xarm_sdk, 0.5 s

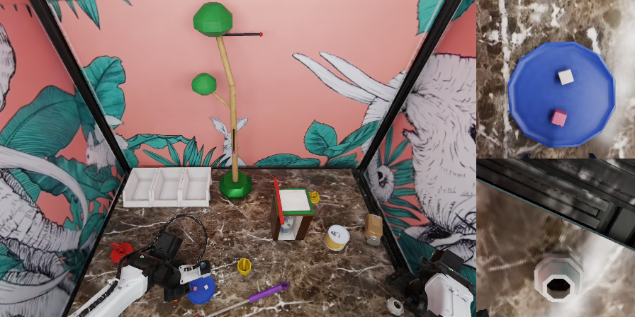R 148 -477 70, 6 -16 -99, -91 -41 1, 91. L 194 187 63, 10 -32 -94, -96 -27 -1, 32. Camera -48 15 882, 70 1 -71, 0 -100 -1
right.set_servo_cartesian([148.3, -476.9, 70.1, 179.6, -9.7, -65.5])
right.set_gripper_position(844)
left.set_servo_cartesian([194.0, 187.5, 62.9, -179.6, -19.4, -74.6])
left.set_gripper_position(302)

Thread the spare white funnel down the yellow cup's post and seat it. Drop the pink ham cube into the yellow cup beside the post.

right.set_servo_cartesian([149.4, -477.2, 47.4, 180.1, -10.8, -66.5])
right.set_gripper_position(599)
left.set_servo_cartesian([195.5, 185.7, 56.6, -179.5, -19.3, -84.2])
left.set_gripper_position(305)
